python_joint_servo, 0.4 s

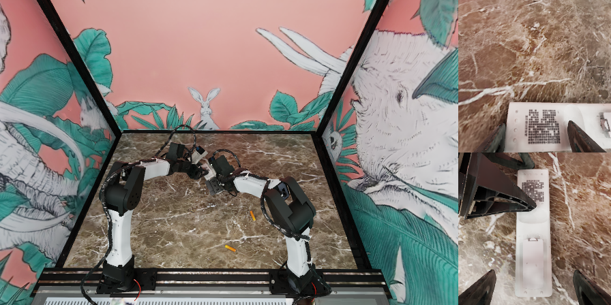R joints 39 113 75 -18 2 5, 385 -3 49, 45 32 -83, 55 -83 -2, 84. L joints -20 125 79 -5 33 22, 476 73 27, 36 -67 -65, -80 -58 16, 65. Camera -119 -57 880, 63 0 -77, 1 -100 0
right.servo_j([0.682, 1.967, 1.308, -0.316, 0.041, 0.081])
right.gripper.move(0.084)
left.servo_j([-0.343, 2.185, 1.379, -0.083, 0.575, 0.385])
left.gripper.move(0.065)

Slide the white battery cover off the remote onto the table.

right.servo_j([0.688, 1.971, 1.299, -0.251, 0.055, 0.066])
right.gripper.move(0.083)
left.gripper.move(0.063)
